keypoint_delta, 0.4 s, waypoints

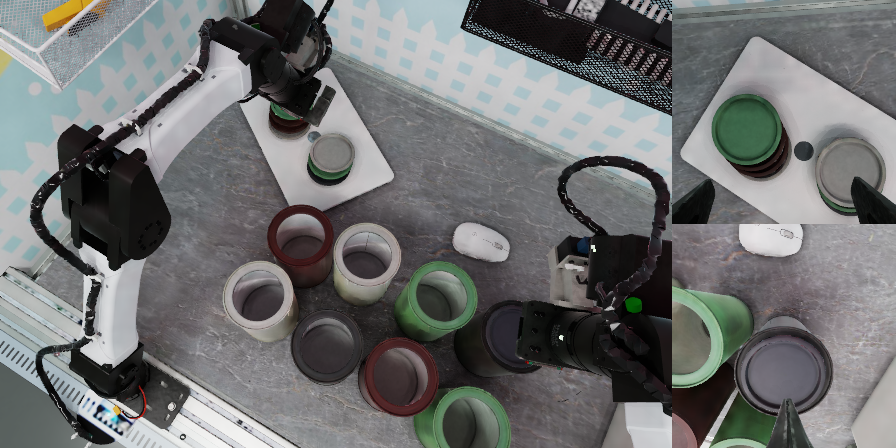R 269 566 78, 4 97 22, 98 0 -19, 0. L -56 639 497, 21 89 39, 86 2 -51, 99. Camera 762, 1 93 37, 100 -2 0

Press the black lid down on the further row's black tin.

R500500500 L483539547507495517490497504
